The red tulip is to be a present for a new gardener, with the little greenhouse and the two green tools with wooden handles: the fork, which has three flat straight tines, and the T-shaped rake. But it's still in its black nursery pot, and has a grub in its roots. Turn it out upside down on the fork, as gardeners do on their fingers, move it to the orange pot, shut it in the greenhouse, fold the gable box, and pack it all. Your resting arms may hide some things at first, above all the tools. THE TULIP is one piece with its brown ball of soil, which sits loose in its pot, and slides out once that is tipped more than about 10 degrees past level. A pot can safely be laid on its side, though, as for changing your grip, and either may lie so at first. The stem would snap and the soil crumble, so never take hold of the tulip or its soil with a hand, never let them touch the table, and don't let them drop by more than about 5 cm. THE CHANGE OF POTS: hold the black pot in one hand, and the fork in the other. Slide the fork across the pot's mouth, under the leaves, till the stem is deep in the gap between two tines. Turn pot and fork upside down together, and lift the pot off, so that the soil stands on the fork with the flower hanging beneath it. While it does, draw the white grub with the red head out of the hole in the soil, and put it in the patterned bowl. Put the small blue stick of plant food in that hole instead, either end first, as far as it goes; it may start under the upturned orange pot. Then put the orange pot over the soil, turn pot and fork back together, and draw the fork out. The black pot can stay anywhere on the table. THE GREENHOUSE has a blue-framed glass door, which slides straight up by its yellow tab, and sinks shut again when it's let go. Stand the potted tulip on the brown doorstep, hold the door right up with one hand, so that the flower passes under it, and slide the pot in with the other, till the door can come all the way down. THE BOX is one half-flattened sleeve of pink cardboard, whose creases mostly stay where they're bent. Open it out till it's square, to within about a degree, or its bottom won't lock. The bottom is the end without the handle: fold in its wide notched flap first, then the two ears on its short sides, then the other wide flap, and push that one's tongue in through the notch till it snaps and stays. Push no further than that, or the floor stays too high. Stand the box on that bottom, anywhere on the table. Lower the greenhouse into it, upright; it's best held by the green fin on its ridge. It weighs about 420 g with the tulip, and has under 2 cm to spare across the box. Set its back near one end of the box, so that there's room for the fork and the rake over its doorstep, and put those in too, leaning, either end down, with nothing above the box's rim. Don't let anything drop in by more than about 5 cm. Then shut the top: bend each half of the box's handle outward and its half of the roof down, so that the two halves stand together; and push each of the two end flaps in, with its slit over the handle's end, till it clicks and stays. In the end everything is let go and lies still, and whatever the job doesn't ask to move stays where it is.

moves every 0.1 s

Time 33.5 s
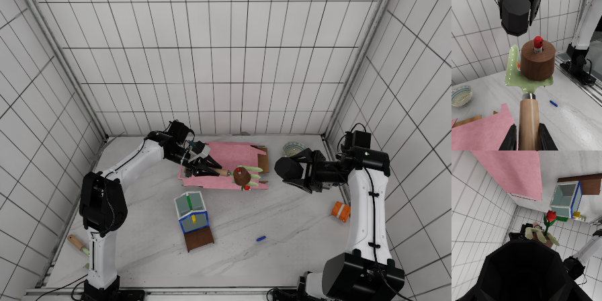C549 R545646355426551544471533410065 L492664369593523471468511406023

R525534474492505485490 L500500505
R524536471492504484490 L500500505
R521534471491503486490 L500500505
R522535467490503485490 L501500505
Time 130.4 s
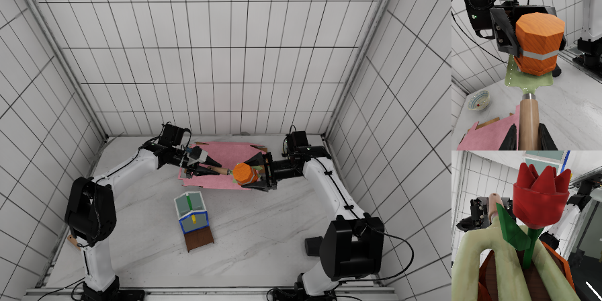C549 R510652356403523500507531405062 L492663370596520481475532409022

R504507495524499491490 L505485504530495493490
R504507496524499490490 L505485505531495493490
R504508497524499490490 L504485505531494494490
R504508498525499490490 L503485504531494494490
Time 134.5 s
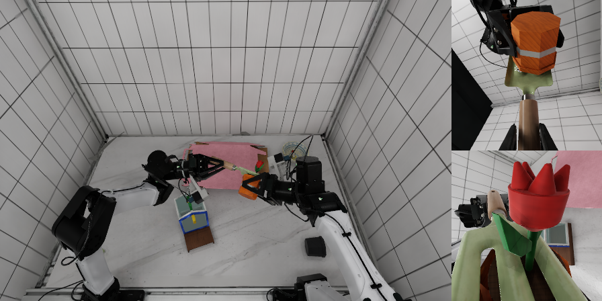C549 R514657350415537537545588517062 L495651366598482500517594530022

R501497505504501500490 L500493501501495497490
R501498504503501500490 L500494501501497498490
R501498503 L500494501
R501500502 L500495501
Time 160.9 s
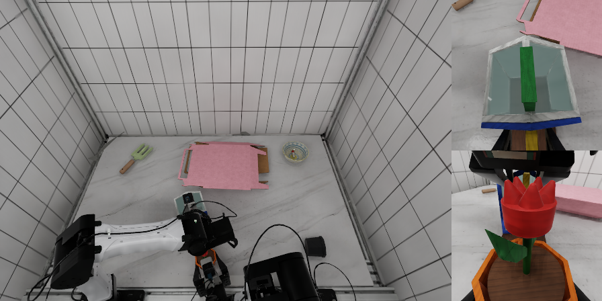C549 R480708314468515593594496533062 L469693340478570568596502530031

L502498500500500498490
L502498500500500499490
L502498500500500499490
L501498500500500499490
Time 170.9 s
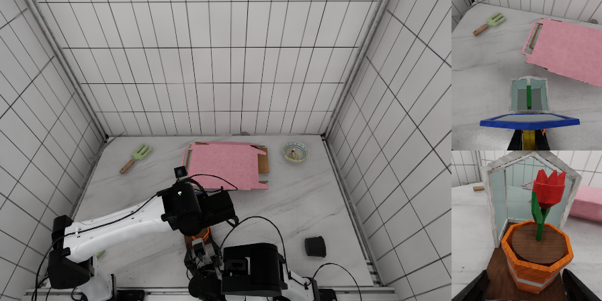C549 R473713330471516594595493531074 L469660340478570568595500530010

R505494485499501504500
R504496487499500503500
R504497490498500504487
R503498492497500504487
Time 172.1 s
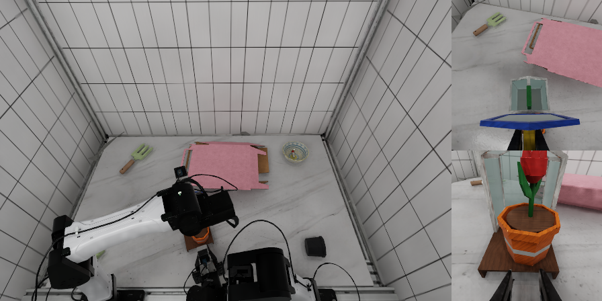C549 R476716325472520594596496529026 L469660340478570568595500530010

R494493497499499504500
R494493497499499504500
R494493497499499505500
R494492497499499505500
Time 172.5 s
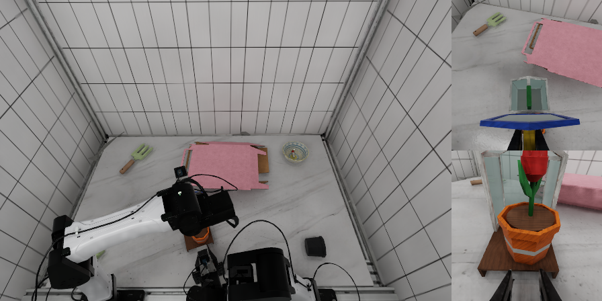C549 R476716325472520594596496529026 L469660340478570568595501530010

R494492497499499505500
R494492497499499505500
R494492497499499505500
R494492497499499505500
R494492497499499505500
R494492497499499504500
R494492497499499504500
R494493498499499504500
R495496498499499503500
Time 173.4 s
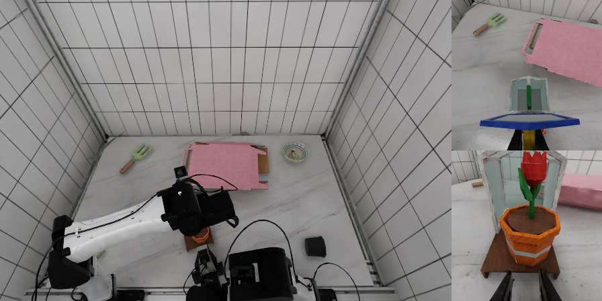C549 R476715324472520594596498529026 L469660340478570568595501530010

R496496498
R496496498
R496496498
R495496498
R495496498500499503500
R496497498
R496497499
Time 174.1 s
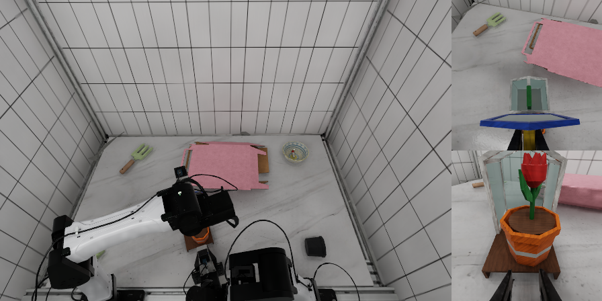C549 R476715324472520594596499529026 L469660340478570568595501530010

R496497499
R497498499
R497498499
R497498499
R497498499
R497498499
R497498499
R497498499
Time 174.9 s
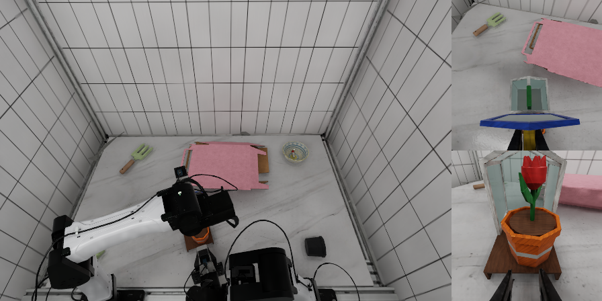C549 R475714324471519594596500529026 L469660340478570568595501530010

R498499499
R498500499
hold
hold
R504502504500500498500
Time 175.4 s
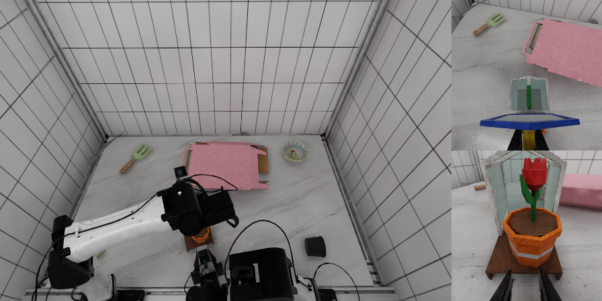C549 R475714324471519594596501530026 L469660340478570568595501530010

R508504509500501497500
R510506513500501496500
R510509516499500495500
R502507517499499497500
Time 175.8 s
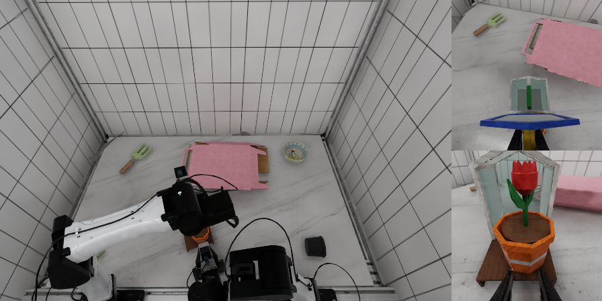C549 R477714327473519594596500528026 L469660340478570568595501530010

R493504516
R489504514499498498500
R486504513499497499500
R487505513499497499500
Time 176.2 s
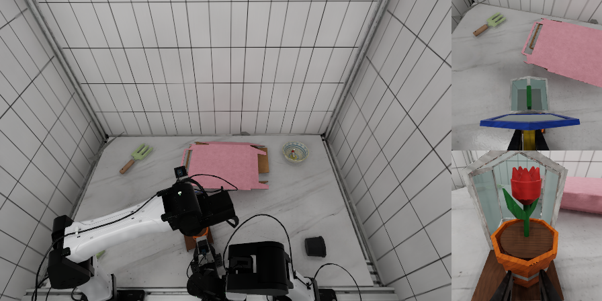C549 R474713331473519594596501527026 L469660340478570568595501530010

R489507513499498498500
R490507514499498498500
R490507515499497498500
R491508517499497497500
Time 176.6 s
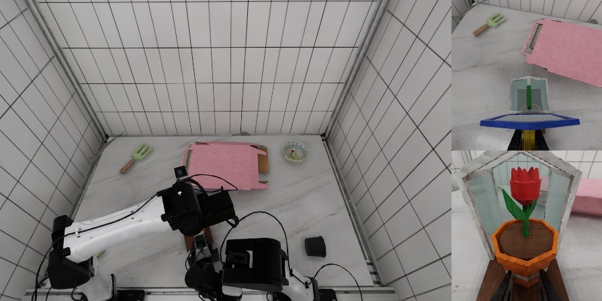C549 R472713336473518595596501527026 L469660340478570568595501530010

R491508518499497497500
R491507518499497498500
R491507518499497498500
R491507517499497498500
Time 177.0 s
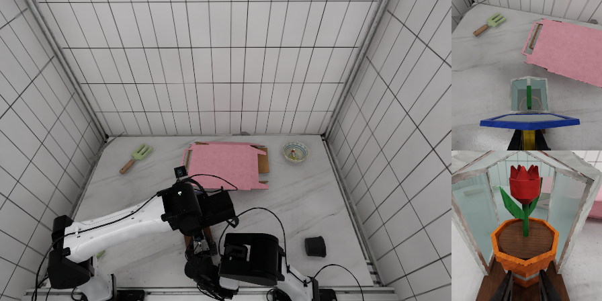C549 R470713341474519595596501527026 L469659340478570568595501530010

R491507517499497498500
R493507512499497498500
R493507511499497498500
R494508510499497498500
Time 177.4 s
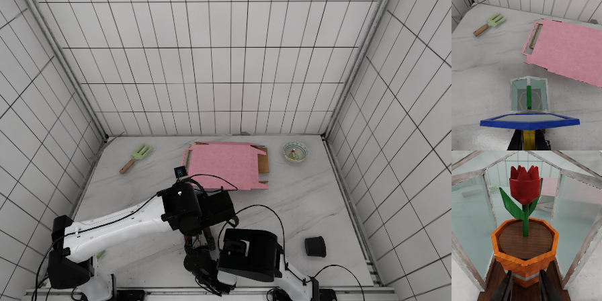C549 R469713345473519595596500527026 L469659340478570568595501530010

R494508511499497498500
R495507510499497498500
R495507508499497498500
R494504503499497499500
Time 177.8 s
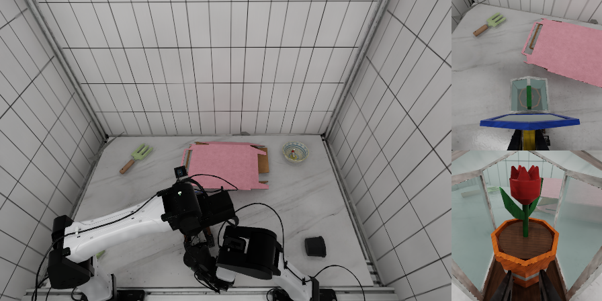C549 R468713347473519594596500527026 L469659340478570568595501530010

R494501499499496500500
R495502498499497500500
R496502499499497500500
R497502501
R497502501
R497502501
R497502501
R497502501
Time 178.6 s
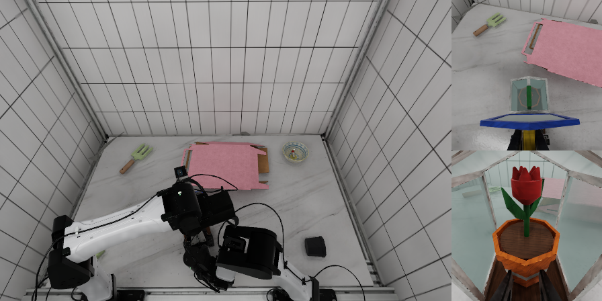C549 R467713347472519594596500528026 L469659340478570568595501530010

R497502500
R498502500
R499501500
hold
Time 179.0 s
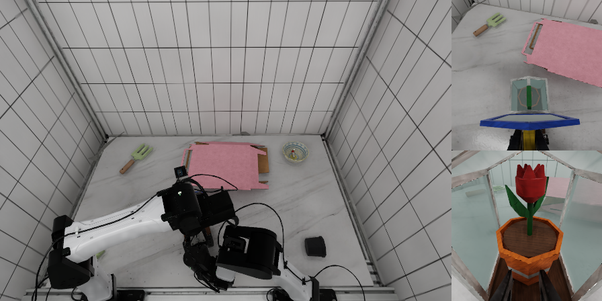C549 R466713347470519594595501530026 L469659340478570568595501530010

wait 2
R502501496
R503501491
R508501482
R513502473
R517497465
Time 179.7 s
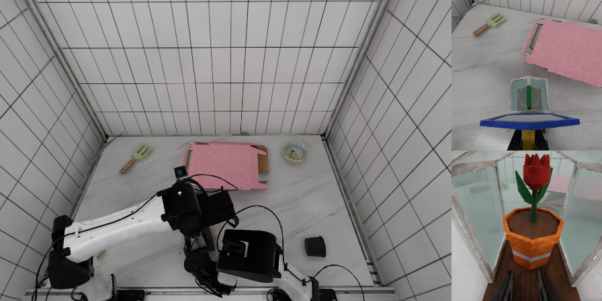C549 R467715341468520593594499533026 L469659340478570568595501530010

R519493465500503502500
R518491475500505502500
R518490482500506502500
R518493486500506501500
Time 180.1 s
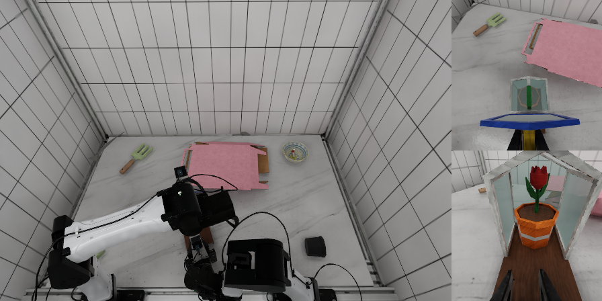C549 R469712332467520592594501534026 L469659340478570568595501530010

R518494486500505499500
R516495487500505499500
R515496489501505499500
R515498493501505499500
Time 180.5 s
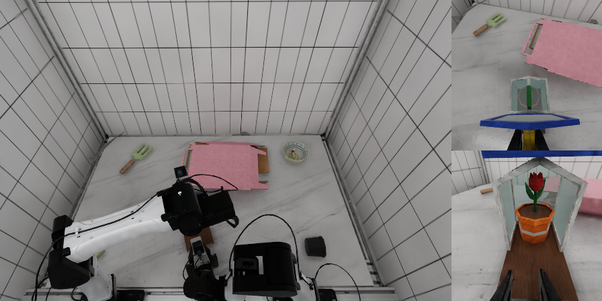C549 R470710328467520592594502533026 L469659340478570568595501530010

R515499494501504498500 L500500500499500500535
R515497494501504499500 L500500500499500500535
R513495493501504499500 L498501499499501501521
R513495493501504500500 L496503497498501503500
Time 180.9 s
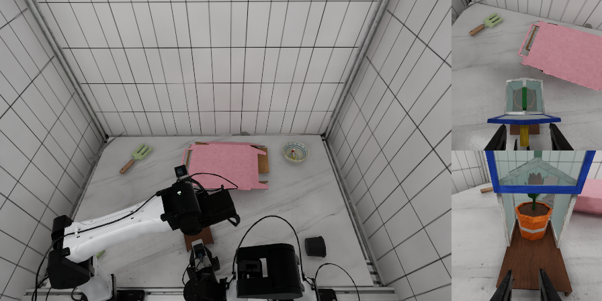C549 R471709326467520592594501533026 L470659341481570569595496530044

R512497496501504499500 L494503496497501504500
R512499498501504499500 L493504496497501505500
R511499500501504499500 L493504495497501505500
R510499500502504499500 L493504495496501505500
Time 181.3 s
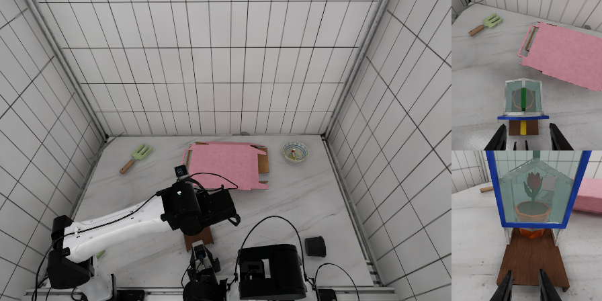C549 R472709325468521592595501533026 L470659341481569570595495531044

R510498500502504499500 L493504495496501505500
R509498500502503500500 L492504496496501505500
R509498500502503500500 L493504495496501505500
R509498500501503500500 L493504495496501505500
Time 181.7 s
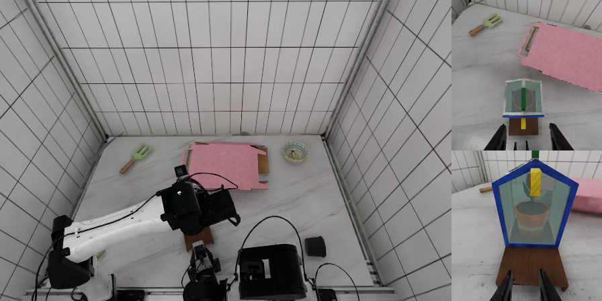C549 R472709325468521592595501532026 L470659341481569570595495531044

R508498500501503499500 L493504495496502505500
R508498500502503499500 L493504495496501505500
R508498500502503500500 L493504495496502505500
R508497500502503500500 L493504495496502505500
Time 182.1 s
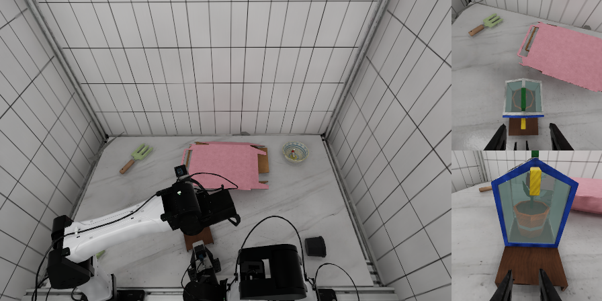C549 R472709325468521592595501532026 L471659341481569570595495531044

R508497500502503500500 L493504495496502505500
R508497500502503500500 L493504494496502505500
R508498500502503500500 L493504494496502506500
R508497500502503500500 L493504495496501505500
R508497500501503500500 L493504496496501505500
R508498500502503500500 L494503493498503505500
R508498500502503500500 L495503491500504506500
R508497500502503500500 L496501487504507507500
R508498500502503500500 L497500484508509508500
R508498500502503500500 L497497485508509507500
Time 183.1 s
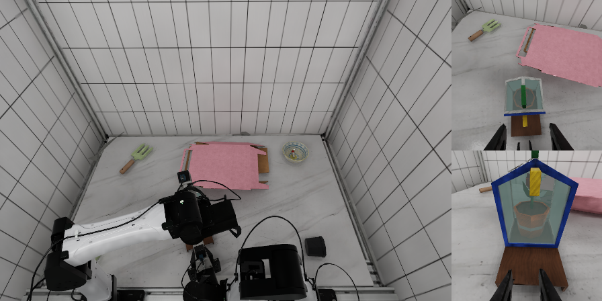C549 R472709325468521592595501532026 L471659338482565574597498525044

R508498500502503500500 L496495489508507505500
R515497505501502499505 L497491496504505501500
R521496510500501499505 L499489499501505499500
R530494519499499498514 L504481502499506495500
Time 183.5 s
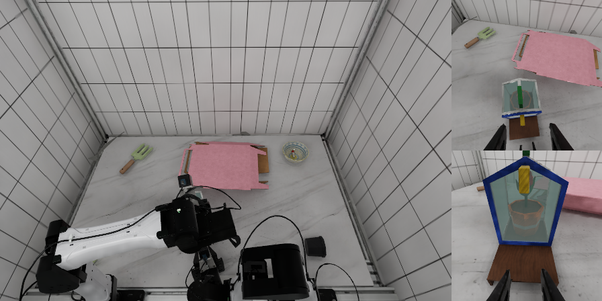C549 R477709326469521593595499532033 L473657337487561578598496520044

R531491526498496499512 L509474503498508491500
R530492527498494499506 L512470503497509489500
R527492525498492500514 L511469503496510488500
R524492523497490500513 L511470503496511488500
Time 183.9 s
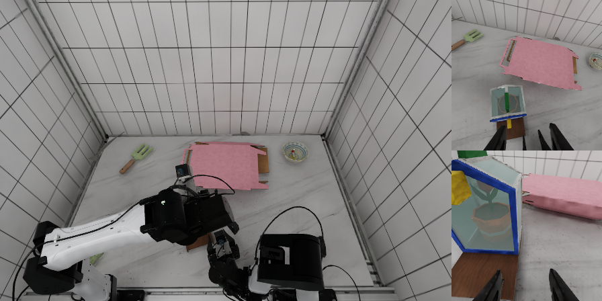C549 R490708335469525592595498533051 L477648339499561580598483514044

R524490524497489500507 L513471502496512488500
R514491516498489500500 L511478500496511491500
R513493515498488499513 L509485504495510491500
R516496516498487498513 L506492509494510491500
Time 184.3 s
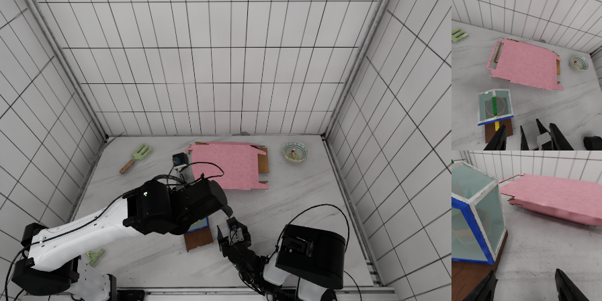C549 R498705343464528589593499537063 L479641341510561579596473508044

R524496521497488497507 L505494513493509489500
R516496514498489498500 L506496508494509491500
R512498511497487497507 L504508511492509492500
R515503512496486495507 L502519517490508492500
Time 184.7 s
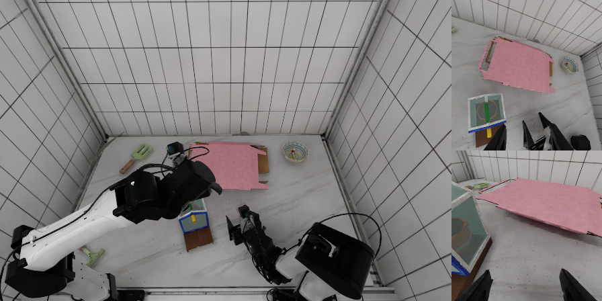C549 R507702351461528588591500541072 L478639347517563576593465508044

R525505517495486494500 L497526524488507490500
R517506510495487495500 L502519517490508491500
R513508507494485495500 L503516515492510488500
R512508508493484495500 L501515517493510486500
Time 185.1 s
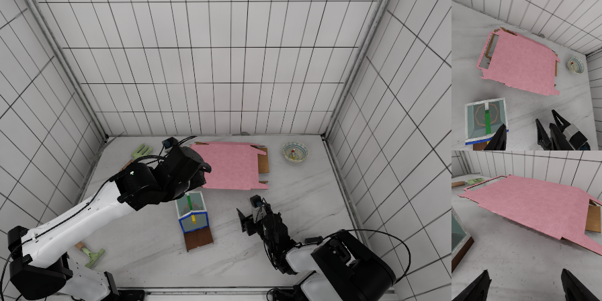C549 R518702358458533585590499544073 L474647356521568570591459513044

R521503517494485495500 L495519522493510485500
R512498513496486497500 L498512518495509487500
R508497512497484498500 L499509516497511485500
R511499512496484498500 L497507516499512483500
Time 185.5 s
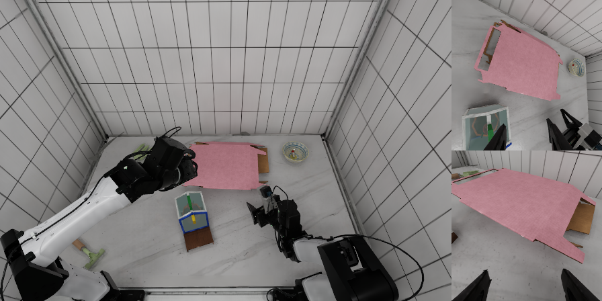C549 R527701365455537581587498549073 L468654365528570565586452516044

R520498518495485498500 L490510519500512482500
R513499514496487498500 L495503515501511485500
R511501511495486498500 L496500512504513485500
R513504511494485498500 L492498512506514484500
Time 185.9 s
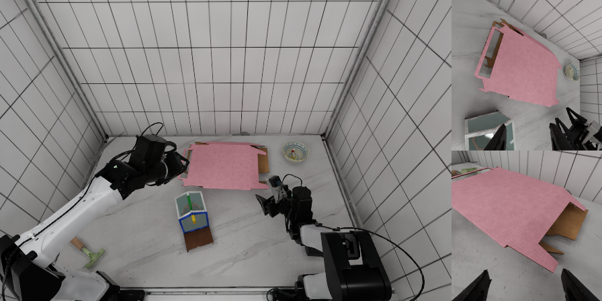C549 R535700372450540577583497555073 L460659372537568564580442516044

R522502517493486498500 L483502514507513483500
R516501513495488499500 L488498511507512485500
R512501509495487500500 L490494506510514485500
R513504508494487500500 L487492503512515485500
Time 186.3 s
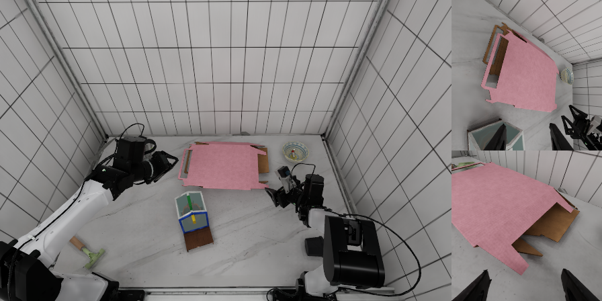C549 R544699380447544573580497560073 L450663378545562565573433513044

R519502514493488500500 L478493503514515485500
R515501510495491501500 L485490502513513488500
R508502504495491501500 L488491499515514488500
R503505499494491502500 L486492496517515488500
